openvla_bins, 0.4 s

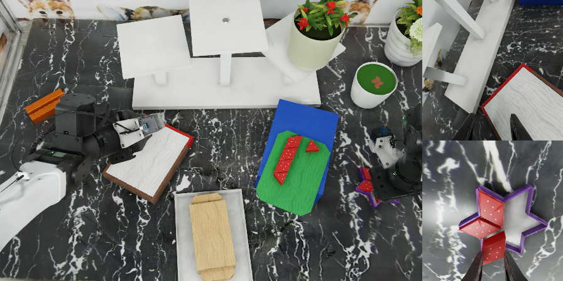R 366 110 830, 2 43 90, 98 -16 6, 25. L -144 -29 827, 54 -28 79, 33 94 10, 39. Camera 836, -1 -44 -90

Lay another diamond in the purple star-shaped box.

127 132 133 122 126 129 50 128 128 128 128 128 128 111
